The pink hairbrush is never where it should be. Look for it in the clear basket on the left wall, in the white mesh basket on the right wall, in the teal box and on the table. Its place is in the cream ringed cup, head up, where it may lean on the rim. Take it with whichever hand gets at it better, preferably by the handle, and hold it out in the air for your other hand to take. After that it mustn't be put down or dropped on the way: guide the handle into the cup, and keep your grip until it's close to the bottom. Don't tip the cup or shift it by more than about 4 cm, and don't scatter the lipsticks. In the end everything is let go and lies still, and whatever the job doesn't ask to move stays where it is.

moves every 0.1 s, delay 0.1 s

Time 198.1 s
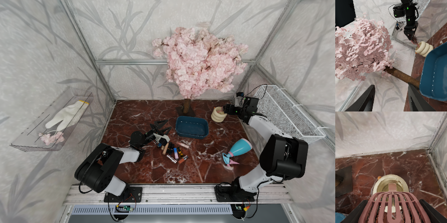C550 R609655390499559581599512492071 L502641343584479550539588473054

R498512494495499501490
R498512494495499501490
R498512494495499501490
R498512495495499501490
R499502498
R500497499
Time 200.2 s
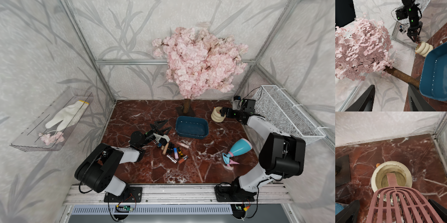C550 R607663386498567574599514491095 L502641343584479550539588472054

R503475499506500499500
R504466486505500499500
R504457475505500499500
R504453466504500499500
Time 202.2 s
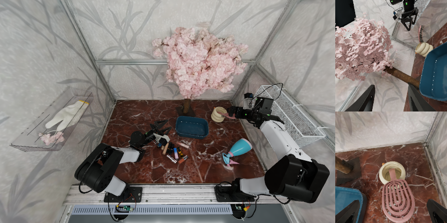C550 R609644373497563578599514492095 L502641343584479550539588472054

R500498501
hold
hold
hold
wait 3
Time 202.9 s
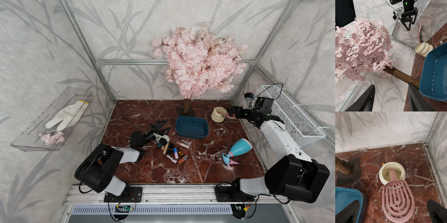C550 R609644373498563578599514492095 L502641343584479550539588472054

hold
hold
hold
hold
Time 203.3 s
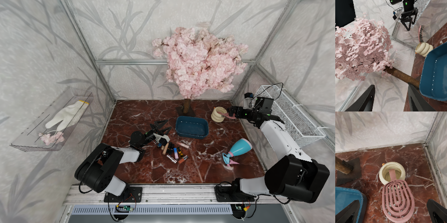C550 R609644373498563578599514492095 L502641343584479550539588472054

hold
hold
hold
hold
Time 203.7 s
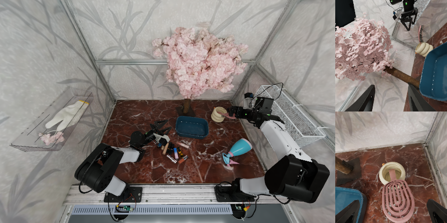C550 R609644373498563578599514492095 L502641343584479550539588472054

hold
hold
hold
hold
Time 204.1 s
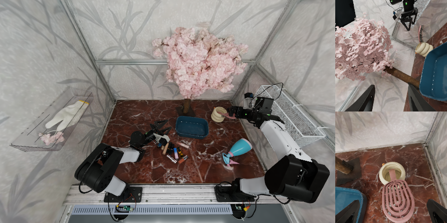C550 R609644373498563578599514492095 L502641343584479550539588472054

done
